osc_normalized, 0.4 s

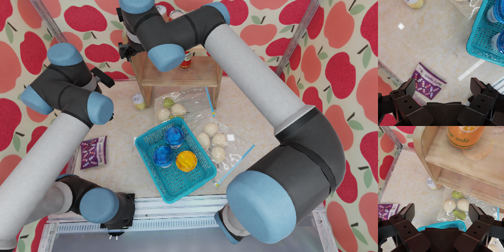R 454 118 462, 37 17 -91, 29 -95 -6, 85. L 334 305 300, -2 2 -100, -67 -74 -1, 85. Camera -104 -21 967, 47 -1 -88, -6 -100 -1

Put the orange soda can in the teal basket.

[0.356, -0.104, 0.391, -0.010, -0.108, 0.098, -0.99, 0.000, 0.000, 0.000, 0.000, 0.000, 0.000, -1.00]
